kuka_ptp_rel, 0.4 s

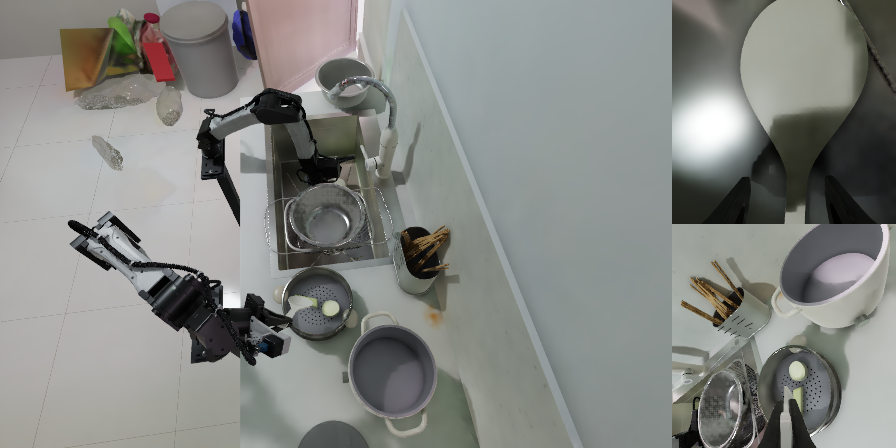R joints -44 52 55 -48 -37 11, 247 -407 481, 83 4 -56, -34 -76 -56, 4. L joints -13 150 72 -4 -8 -42, 385 244 14, 16 11 -98, 50 -87 -2, 54. Camera 324 -612 1245, 7 49 -87, 99 -14 0

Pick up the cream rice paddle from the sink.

R: GRIP(0.0)
L: PTP_REL {A1 -0.01, A2 0.03, A3 -0.21, A4 0.17, A5 -0.10, A6 -0.01}
L: GRIP(52.8)
